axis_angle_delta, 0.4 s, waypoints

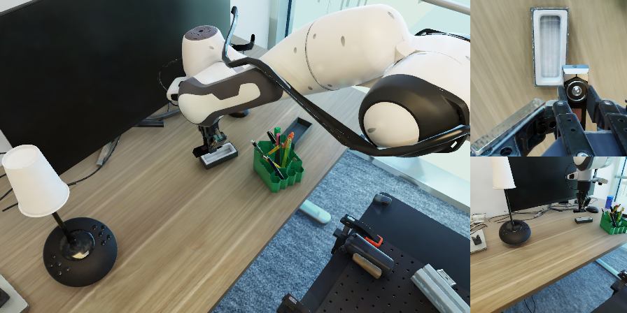R 749 -31 97, 0 0 -100, -96 29 0, 25. Camera 232 436 842, 44 -49 -75, -74 -67 0

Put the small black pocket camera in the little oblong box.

position: 0.6 -2.7 -1.6; rotation: -0.55 -0.70 -0.46 0.1; gripper: 0.0
